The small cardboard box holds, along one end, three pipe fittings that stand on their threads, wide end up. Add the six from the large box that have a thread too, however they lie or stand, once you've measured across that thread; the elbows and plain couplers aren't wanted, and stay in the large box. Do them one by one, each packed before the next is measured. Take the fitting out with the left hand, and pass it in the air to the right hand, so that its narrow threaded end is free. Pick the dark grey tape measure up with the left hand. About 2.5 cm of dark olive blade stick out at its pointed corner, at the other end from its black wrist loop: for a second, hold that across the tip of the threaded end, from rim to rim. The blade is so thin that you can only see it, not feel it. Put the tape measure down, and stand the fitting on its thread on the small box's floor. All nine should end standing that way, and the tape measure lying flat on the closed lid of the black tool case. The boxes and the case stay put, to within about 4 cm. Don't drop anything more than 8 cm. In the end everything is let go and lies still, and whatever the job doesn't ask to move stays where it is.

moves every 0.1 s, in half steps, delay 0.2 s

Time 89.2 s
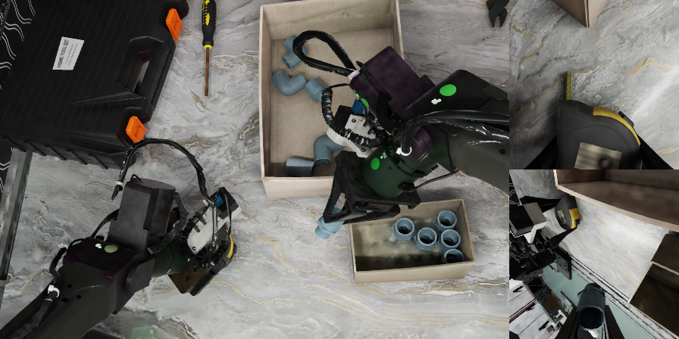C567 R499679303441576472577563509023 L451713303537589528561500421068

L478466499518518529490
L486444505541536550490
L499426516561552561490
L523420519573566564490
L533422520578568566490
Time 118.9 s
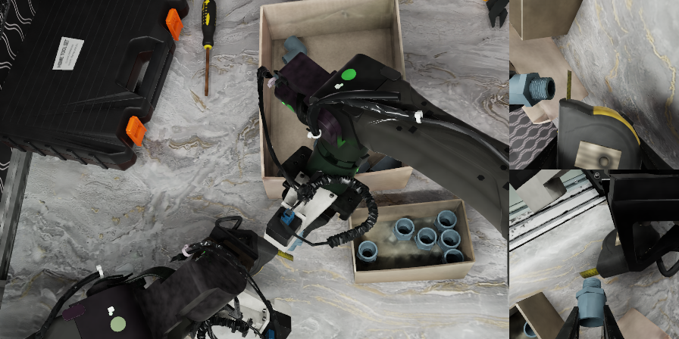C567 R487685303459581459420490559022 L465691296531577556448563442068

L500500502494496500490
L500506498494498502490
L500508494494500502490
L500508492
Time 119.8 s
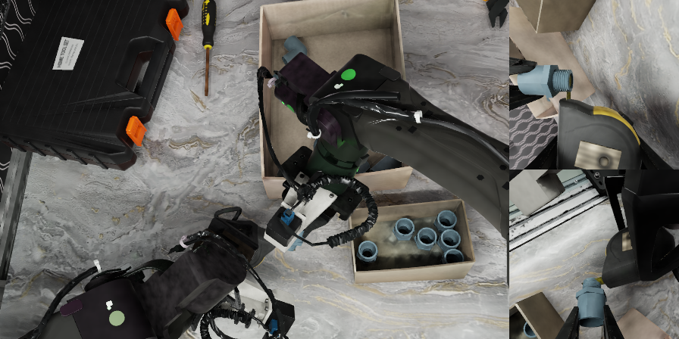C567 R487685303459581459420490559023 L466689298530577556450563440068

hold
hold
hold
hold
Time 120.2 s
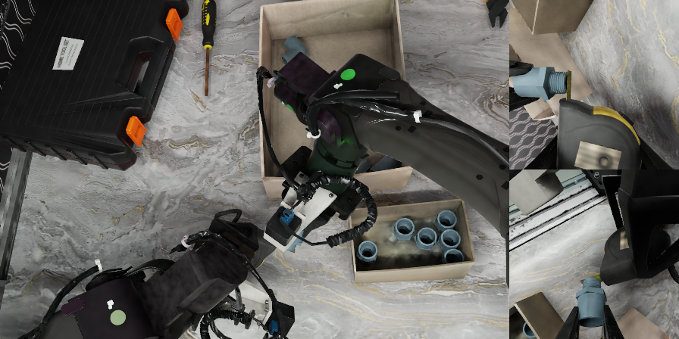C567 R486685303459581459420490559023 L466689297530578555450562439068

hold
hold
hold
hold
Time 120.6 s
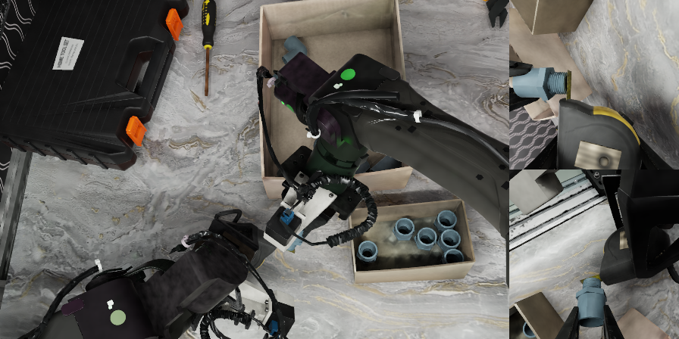C567 R486685303459581459420490559023 L466689297530578555450562439068

hold
hold
hold
hold
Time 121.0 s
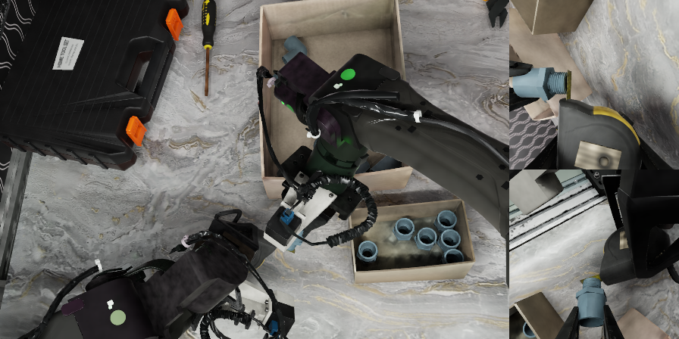C567 R486685303459581459420490559023 L466689297530578555450562439068

hold
hold
L491516484494496494490
L484532469487492489490
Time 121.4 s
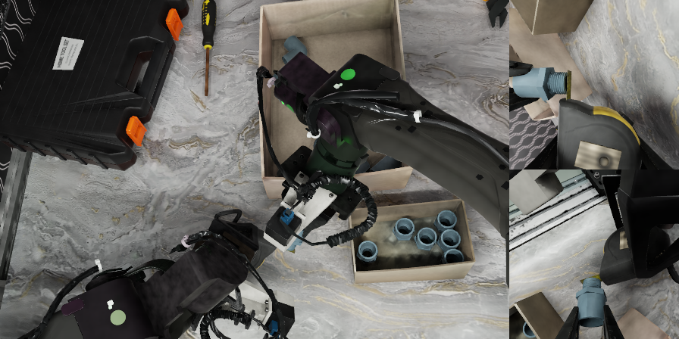C567 R486685303459581459420490559023 L466689297530578555450562439068

L476540471466468466490
L471550478445446451490
R504496504492520496490 L470548494433426439490
R508492506486542493490 L474544499428418432490
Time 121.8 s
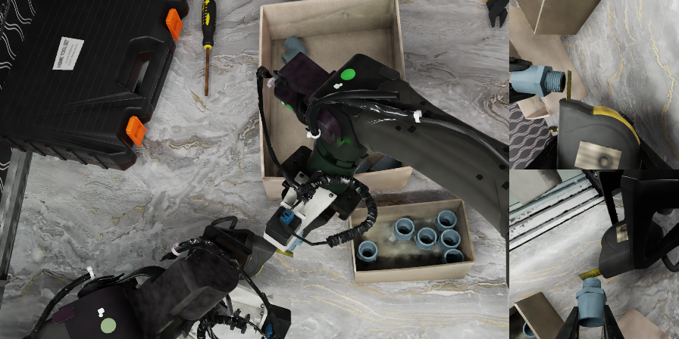C567 R486685303459581459420490559023 L463692295535579551467561428068

R526484503473576487490 L476540503430416430490
R540470498465602484490 L478534507434416427490
R550452497463620484490 L483532515445422435490
R548444499461628484490 L483536519451430442490
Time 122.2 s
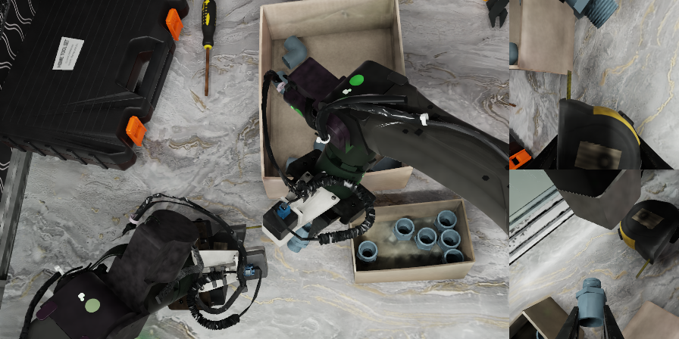C567 R492687302457581461439506579023 L455697298536582543525536410068

R552460499459632480490 L493552512460452464490
R556476501457636476490 L496566506465472484490
R560492503456636472490 L506564498472490493490
R564498505458638472490 L508556494478498497490
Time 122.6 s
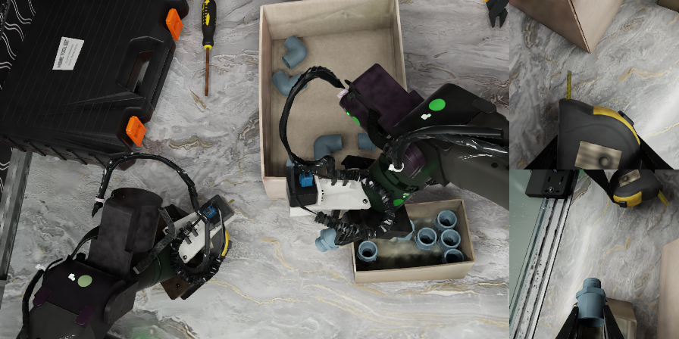C567 R502681298448582476498528596023 L451703302537585538558510420068

R565498509463638474490 L508538494486500495490
R567498509465640476490 L508530492490500495490
R566498507465640476490 L505522490492500494490
R568500502463638476490 L505518488494500496490
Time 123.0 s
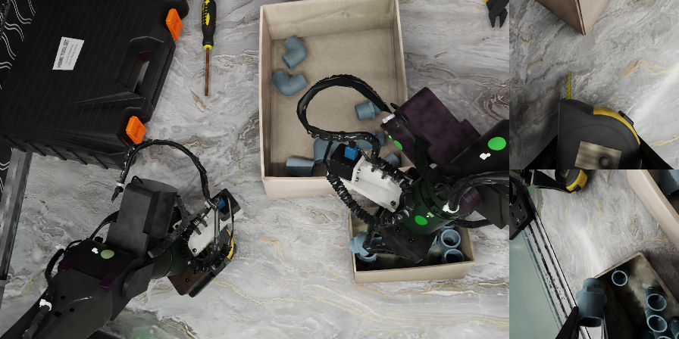C567 R513681296452587491560540569023 L451710302535589530560503420068

R568502498463634476490 L503514486494502496490
R568504492461630476490 L503514484496502496490
R554524493465606474490 L501514482494502496527
R542542498465584474490 L503514482494502496527
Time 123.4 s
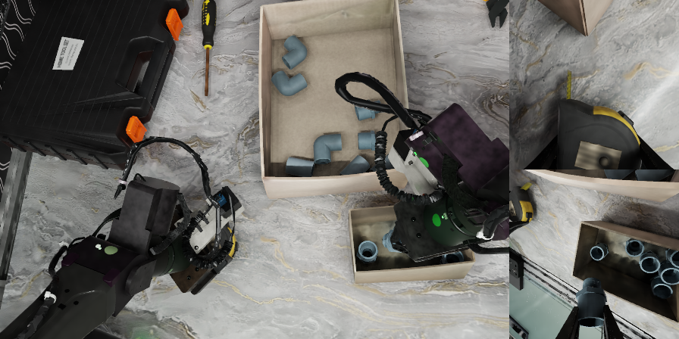C567 R522680295463593501592537510023 L452710303535589530560503420068

R524562505471552474490 L494494470494502496521
R513574509475528473490 L484476459492502500500
R505562512483514481490 L507436482496508502493
R503546514491508486490 L532408508498514504493
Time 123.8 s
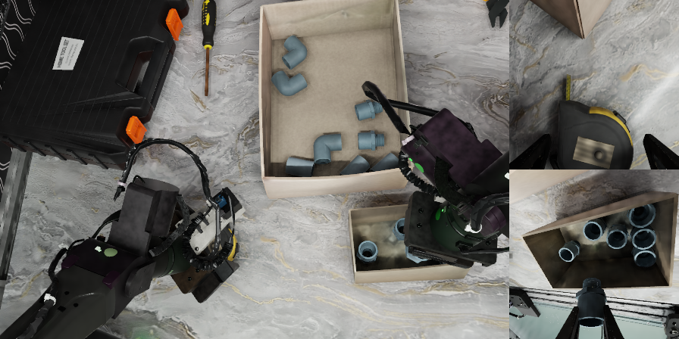C567 R526689294476597491594521474023 L452708302538587531560502420093

R499520514500504494490 L573402546498526506474
R499506514 L596414567499530510477
R499498512506502500490 L604450569493534516472
R499496512508502502490 L604472569491538520483
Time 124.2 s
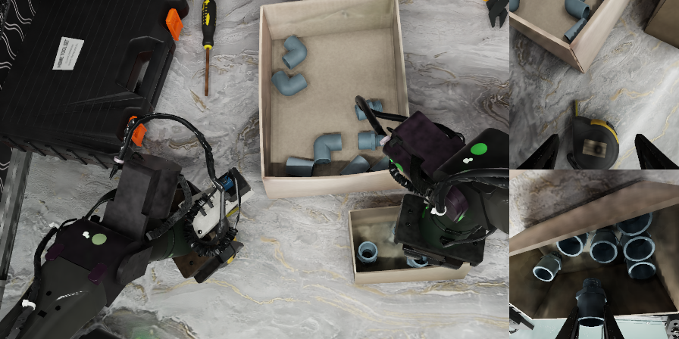C567 R526695294482597485595513471023 L463692309543585529550504414065

R499496512508502502490 L604480567493540520488
R499496512508500502490 L602486567491544522500
R501496510506500500490 L604494567491544522500
R500496508 L606498567491546522500
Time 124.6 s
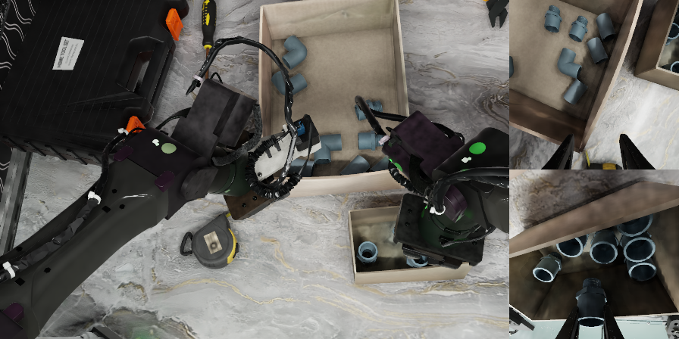C567 R526695294482597486595513471023 L484687323542589517532503405046

R498496506 L604520565493544518500
R498496506 L599540561495540516500
R498494504 L576562542493532514500
R498496502 L557572527493526512500
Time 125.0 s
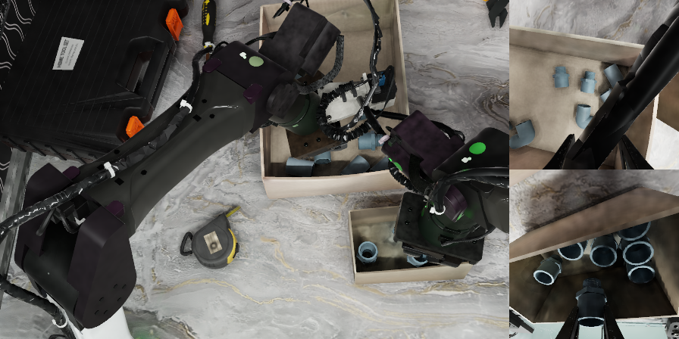C567 R526695295483598487595513471023 L505687340540591510513506401046

R498496500 L532562508493518512500
L518548501493514510500
L506528496494510508500
L500516492494508506500
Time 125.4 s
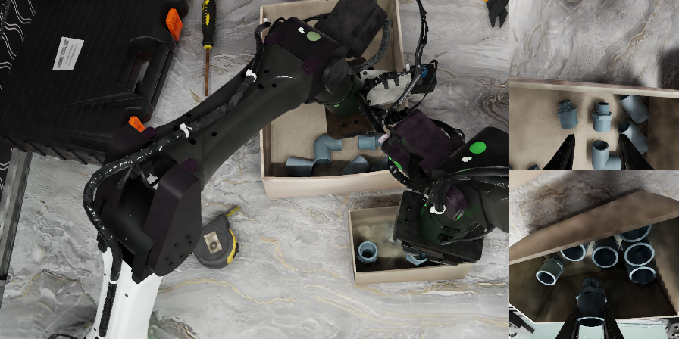C567 R526695295482598488595513471023 L513697345538592506504504400046

L495512488494506506500
L493512488494506506500
L493512488494506506500
L493512488494506506500
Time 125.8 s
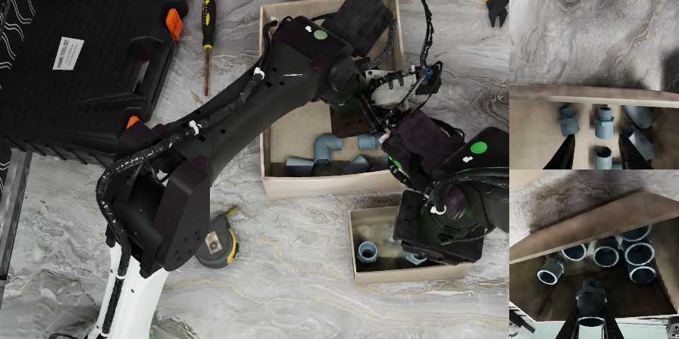C567 R526694295482598488595514471023 L514697346538592505503505400046

L495512488494504504500
L497510490496502504500
L498506494
hold
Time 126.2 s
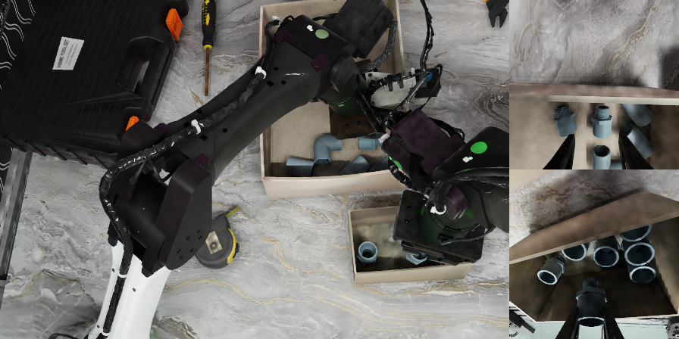C567 R526694295482598488595514471023 L513698345536593503501503400046

hold
hold
hold
R500516500494500498490 L502514502498500502500
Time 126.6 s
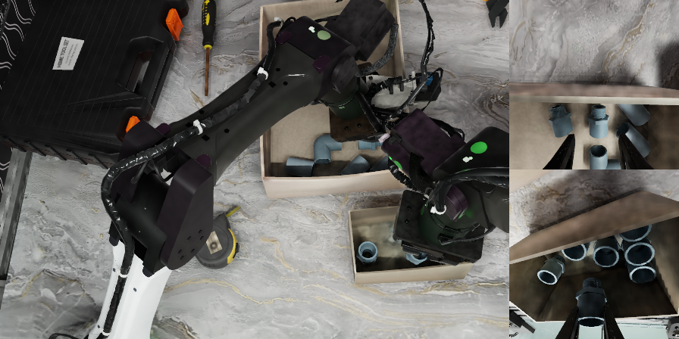C567 R526694295482598488595514471023 L513699344535594502500502400046

R500532498488500497490 L504526502496500502500
R498546498484498493490 L508542500492500504500
R498558500479498489490 L508550498490500507500
R494554502481498489490 L512548497490500507500
R494544502486498493490 L512544495492500504500
R496536502490498495490 L508532496494500504500
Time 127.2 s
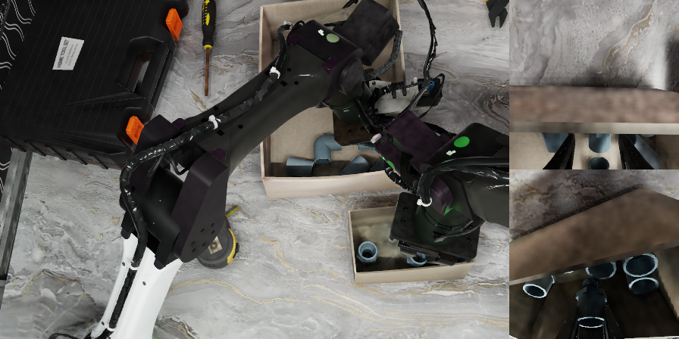C567 R526701296488597480595506470023 L514707344532595498500498400046

R498532500490498495490 L506522496
R498524498492498496490 L506510500
R498520498494498498490
R500514496
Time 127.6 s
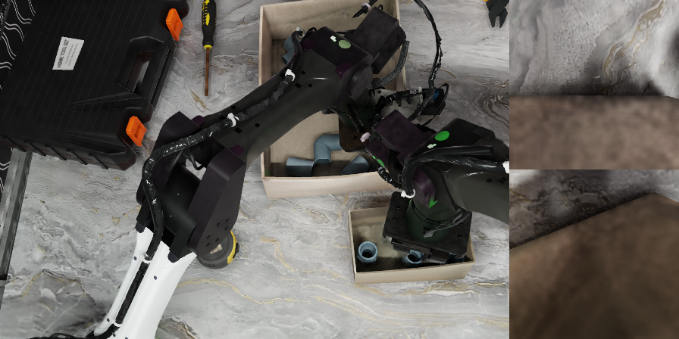C567 R525704297490597477595503470023 L515712344530595495499495400046

R500514496
R502514494494498498490
R502514494494498498490
R502512494
R500508496
hold
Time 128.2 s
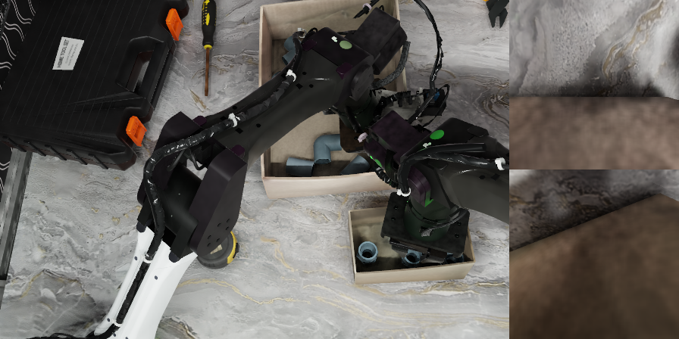C567 R525706296491597476595501470023 L516711344530595495499495400046

hold
hold
hold
R502500500500500500515 L500498500498500500468
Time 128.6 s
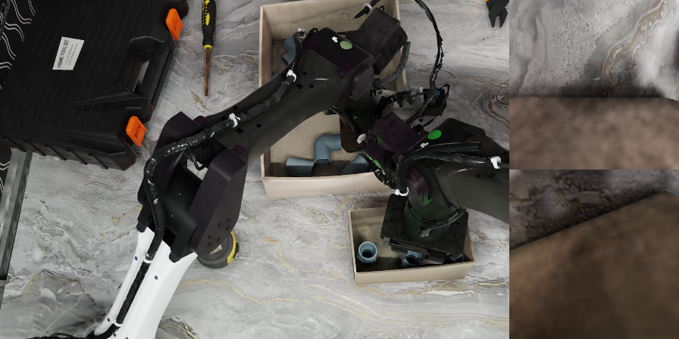C567 R525706296491596475596501470023 L516711344530595495499495400046

R502500500500500500515 L500500500498500500468
R502500500500500500512 L498500498498500500483
L496502494498500500492
L494502494498500502492
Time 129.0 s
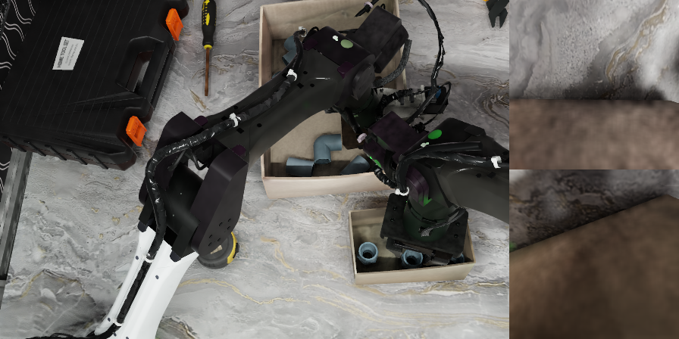C567 R525706296491596475596502470036 L516711344531595496499496400022

L494502494498500502492
R502484498504500504500 L481480485490490505490
R502470498508500508500 L469460474484480509490
R512432503529500511500 L464414460471444516490
R523396511545500512500 L467368452461412520490
R533382514574490494500 L474344457463386518490
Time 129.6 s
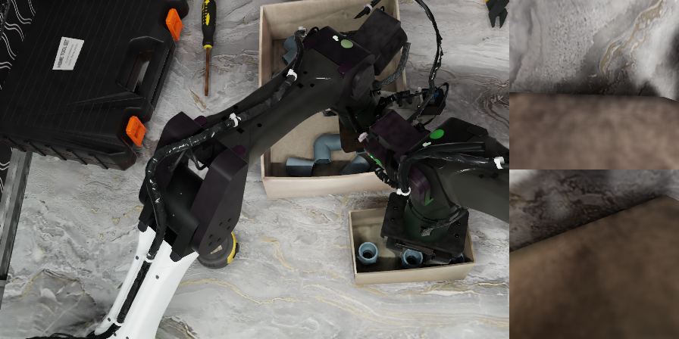C567 R525703297488597478595505471037 L514711341527596491508488401022

R541388518593484473500 L478342461467372514490
R531412510598480457506 L465374446461366514490
R521424515600482451506 L461398436457364514490
R488426539602484453500 L456418430455368516490
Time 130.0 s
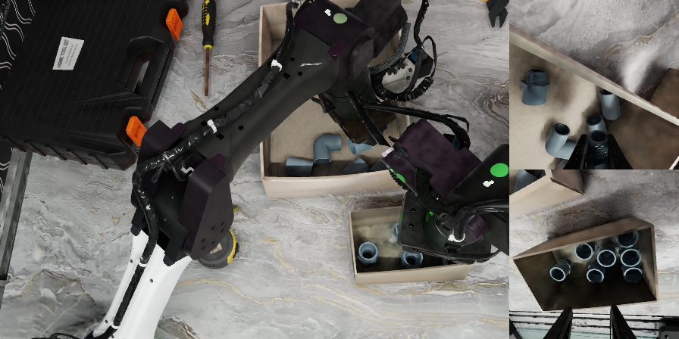C567 R527684296490598517598513486039 L511692336525596488561475425022

R461420556604484458500 L454426428455374518490
R426416572600484467500 L459434438463392516490
R396408582599482475500 L463440446469408514490
R390418578583482482500 L472452459478432509490
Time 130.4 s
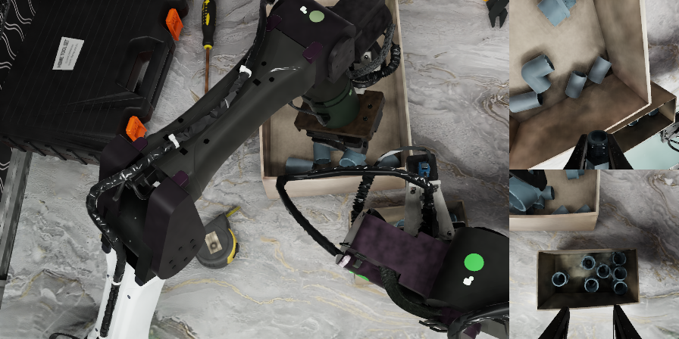C567 R520677299505580560599488507042 L505682325525595482595472485022

R397428567569482486500 L478460469484450507490
R425446550552486489500 L483470481492470504490
R442458535538488492500 L487476487496482502490
R463464522526492499500 L487480491500492500490
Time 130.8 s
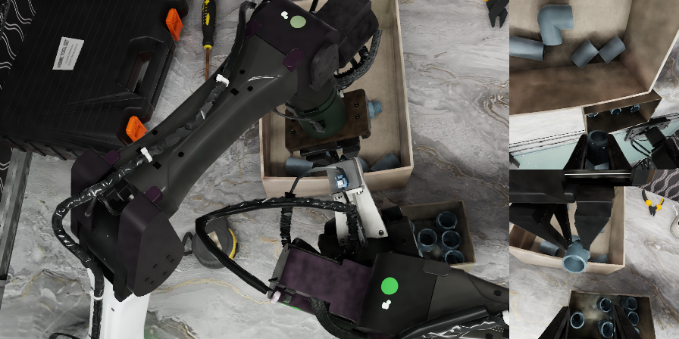C567 R506673307505561579595474514042 L503678322527594480596475510022

R475464513520496503500 L490478493
R482466509516500507500 L490478495
R486470507514502507500 L492476494
R486472507512502507500 L492478496
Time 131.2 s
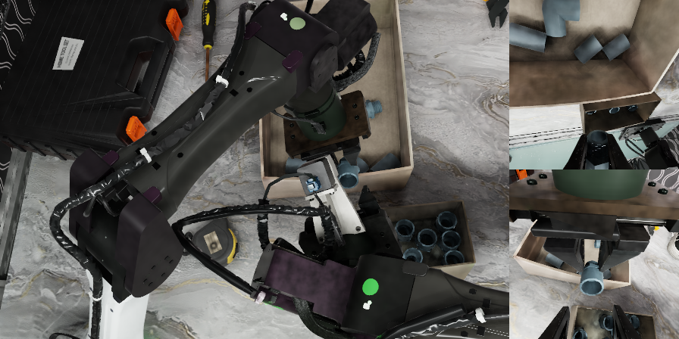C567 R504672308504557582594470516042 L503678321527594479596475513022

R486472505512502507500 L492488498
R488478505510502507500 L494500500
R494486502506502506500 L496506502
R498494502 L498506500
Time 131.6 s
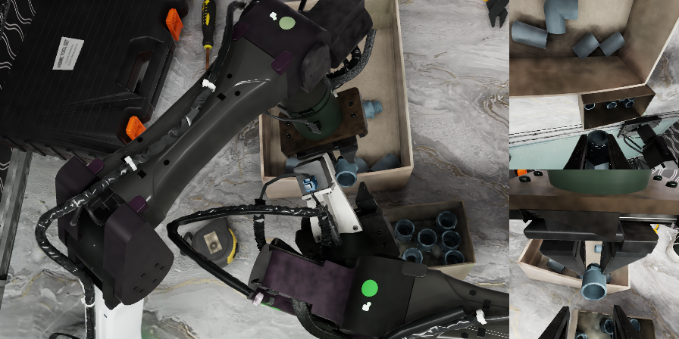C567 R502669309503554584595472515042 L502675320529594481596473513022

L498506502
L498506502
L498506502
L500504500
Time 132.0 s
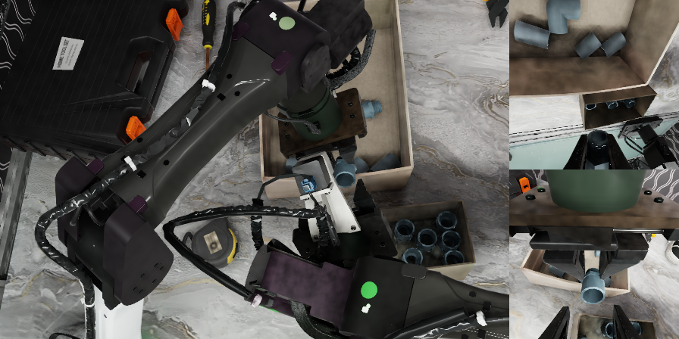C567 R502668309503552585595472514042 L502675320528594481596474513022

hold
hold
hold
hold
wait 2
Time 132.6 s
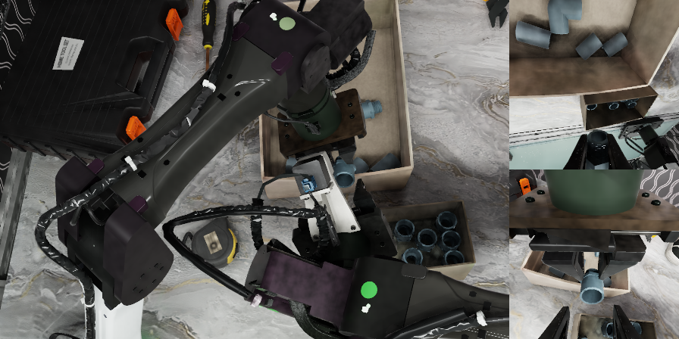C567 R502668309503552585595473514042 L502675320527594481596475513022

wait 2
R497508516504496504500
R494512534508494508500
R504526540506494502500
R514530539502496496500
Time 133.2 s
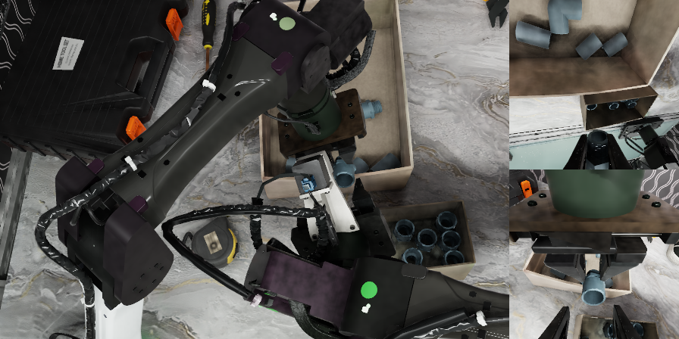C567 R501670311501551586596474514042 L502675320527594481596475513022

R509516526
R503508512
R502508504
R504508502
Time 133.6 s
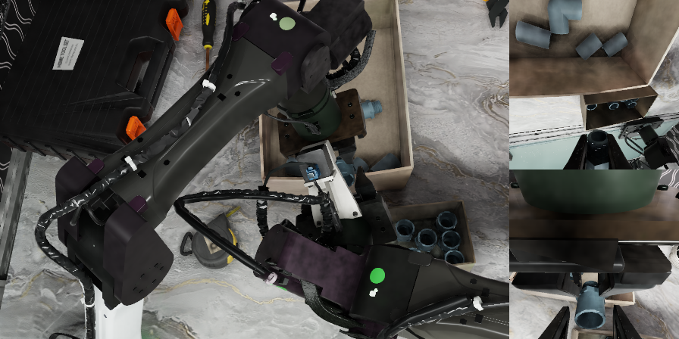C567 R502672315501549587595473514042 L502675320527594481596475513022

R506510500
R506510500
R506508500
hold
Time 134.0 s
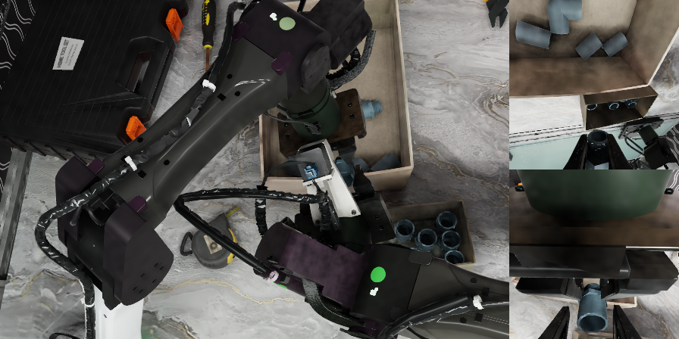C567 R502673315501550587595473515042 L502675320527594481596475513022

R502496502
R502494500
R502494500
hold
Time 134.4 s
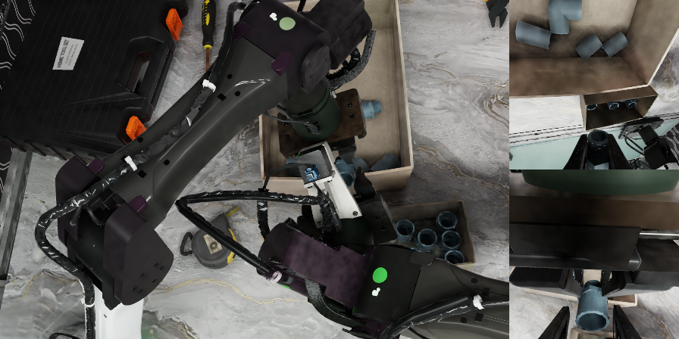C567 R502673315500550586595472516042 L502675320527594481596475513022

hold
hold
hold
R500502500500500500470
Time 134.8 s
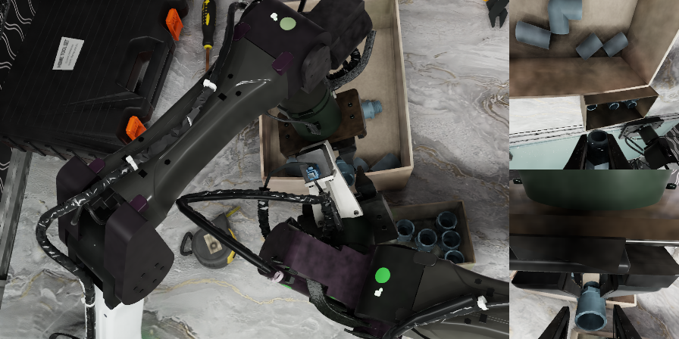C567 R502673315500550587595473516042 L502676320527594481596475513022

R500502500500500500470
R500502500500500500484
R502502500500500498491
R500502500500500498491
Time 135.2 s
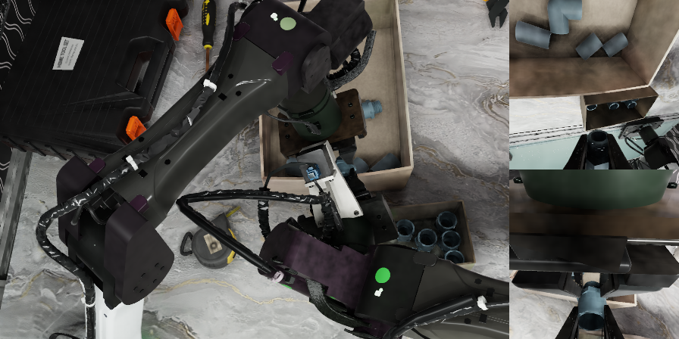C567 R502673315500550586595473516023 L502676320527594481596475513022

R502502500500500498491
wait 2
L500500502500500500528
L500500502500500500528
L500500500500500500518
hold
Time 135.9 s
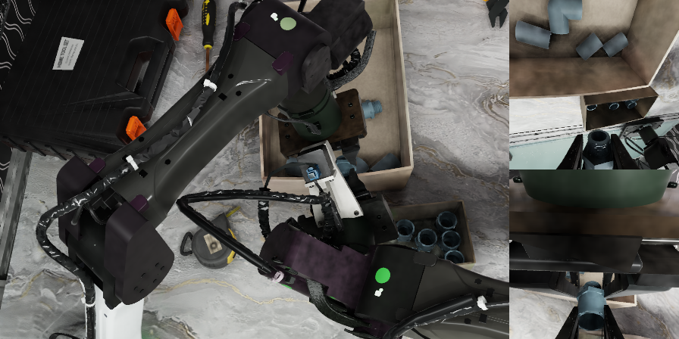C567 R503673315500550586595473516023 L502676320527594481596475513049

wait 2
L493480510502502500500
L487462521
L466446540528518491500
L441442551549530485500
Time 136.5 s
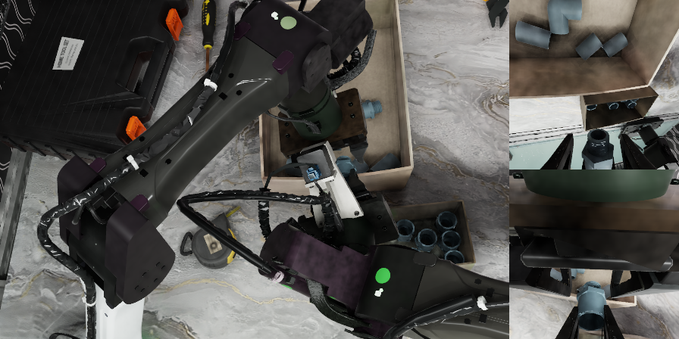C567 R503673315500550586595473516023 L503674321528594481596474512049

R520508493492496500490 L403478521568550490508
R541520486486492501490 L390494496586566491508
R566532464458482508490 L384514466590580495515
R573534448433476520490 L388524464590584497511
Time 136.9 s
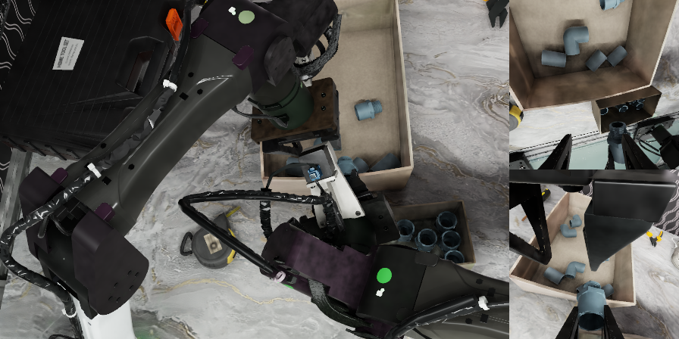C567 R506675314500552585594472517023 L489673322528596495595471490056

R531526440413474531490 L390534472590584497522
R488526433402474535490 L388542470586584501517
R448526431398472535490 L398552471578574502521
R432514433396474542490 L410558473570568502513
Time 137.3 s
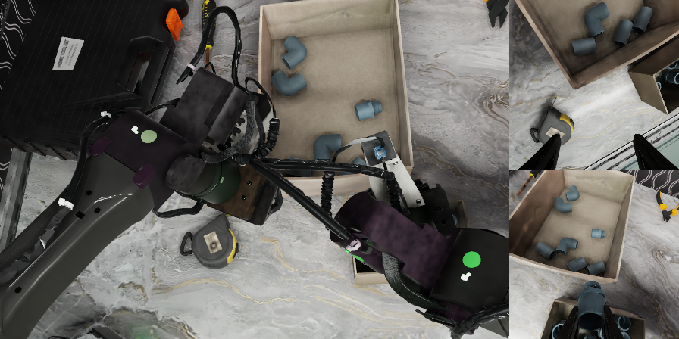C567 R517676311488576564595491528023 L466682309531594516582481446082

R435506435396476544490 L433560481554552501507
R441500439396478542490 L451560485540540500500
R443496439398478541490 L476542495530530496500
R445492441400478541490 L488528499522522495500
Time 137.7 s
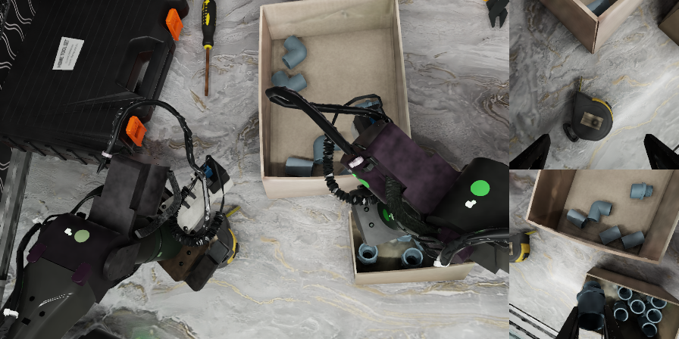C567 R510677307468592523592524532023 L451695301534589529567498426094

R449490449406478539490 L500508508518516493500
R452488456412480539490 L507496510516512493500
R458492466426482532490 L511492509514508493500
R465494474437484527490 L508494508512506493500
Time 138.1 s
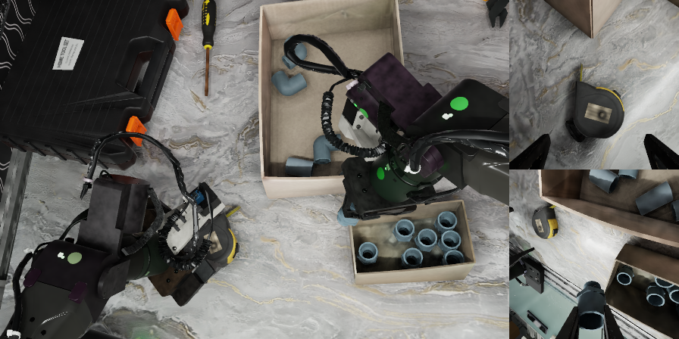C567 R504678305454587481585549520023 L448699300536588531562502422094

R473496479455488520490 L508496506510504495500
R479494485469490516490 L508498504508504496500
R485490485479492513490 L506496504506502496500
R487486487485494511490 L504496504
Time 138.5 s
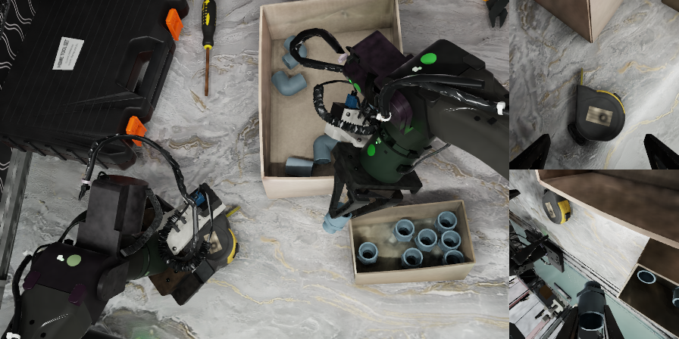C567 R501680305449577461580559512023 L448699301538587533561504421094

R489488489488496509490 L504498502
R489490489488498509490
R489492491490498509490
R490492493490498507490
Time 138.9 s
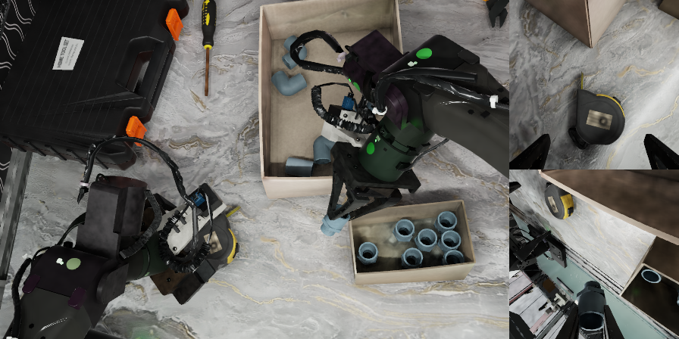C567 R500680305449575458579560512023 L449698301539585534560504420094

R490494495492500506490
R494496496494500504490
R496496496
hold
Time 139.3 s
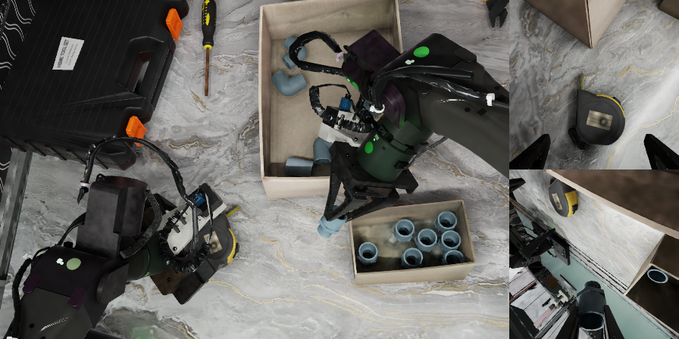C567 R499679304447572455577563510023 L449698301539585534560504420094

hold
hold
hold
L505518510502500500500
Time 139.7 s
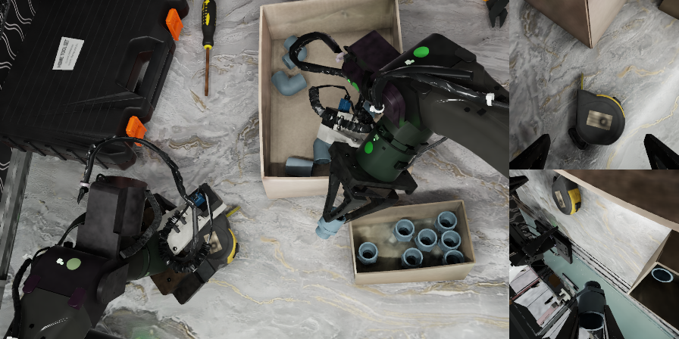C567 R499678304446571455576564509023 L449699302539585535560505420094

L511534521
L515558521498500500500
L517568523494498502500
L513558517494496502500
L511542513494496504500
